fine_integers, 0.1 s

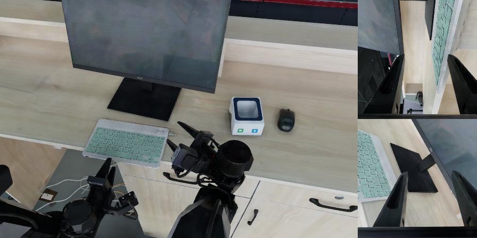R 265 -307 165, 73 69 0, 49 -52 70, 49. L 246 -118 34, 98 -19 1, 0 -1 -100, 48. Camera -124 -321 690, 64 1 -77, 0 -100 -1
26458,-30697,16464,15864,15373,22102,4884,24556,-11814,3359,-11205,13356,-13572,4825

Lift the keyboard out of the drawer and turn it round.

26450,-30714,16480,15882,15354,22105,4810,26315,-12141,426,-11236,13326,-13425,4770
